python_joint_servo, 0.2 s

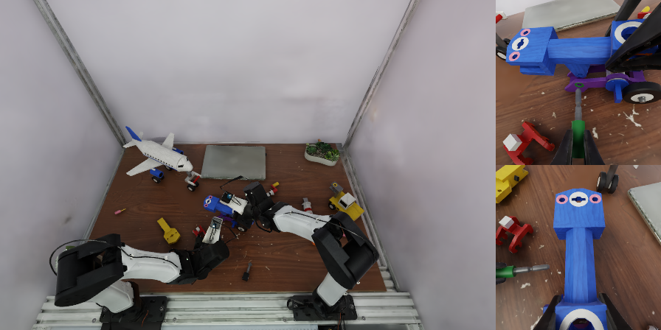R joints 37 95 50 -2 -16 -25, 307 -10 86, 36 62 -70, 91 -39 13, 36. L joints -68 90 29 12 -46 -29, 234 57 58, 84 -15 -51, -26 -96 -14, 12. Camera -120 -53 896, 63 -1 -78, -1 -100 1
right.servo_j([0.650, 1.654, 0.876, -0.028, -0.279, -0.445])
right.gripper.move(0.036)
left.servo_j([-1.183, 1.568, 0.506, 0.211, -0.802, -0.513])
left.gripper.move(0.012)

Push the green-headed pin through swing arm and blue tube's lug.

right.servo_j([0.659, 1.622, 0.866, -0.027, -0.262, -0.460])
right.gripper.move(0.021)
left.gripper.move(0.000)
